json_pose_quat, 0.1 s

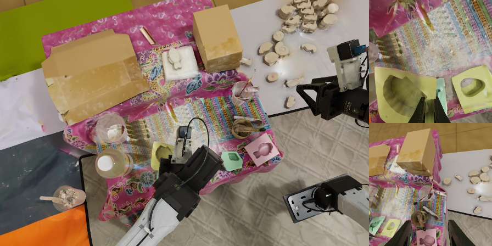R 274 -282 272, 71 26 -65, 11 -96 -26, 48. L 234 52 102, 47 -3 -88, -36 -92 -16, 13. Camera 144 60 843, 24 -8 -97, -32 -95 0
{"right": {"position": [0.274, -0.282, 0.272], "rotation": [0.145, -0.909, 0.001, -0.390], "gripper": 0.048}, "left": {"position": [0.234, 0.052, 0.102], "rotation": [0.035, -0.948, 0.201, -0.243], "gripper": 0.013}}

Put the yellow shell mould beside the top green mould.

{"right": {"rotation": [0.146, -0.910, 0.001, -0.389]}, "left": {"position": [0.204, 0.094, 0.100], "rotation": [0.015, -0.896, 0.396, -0.201], "gripper": 0.008}}
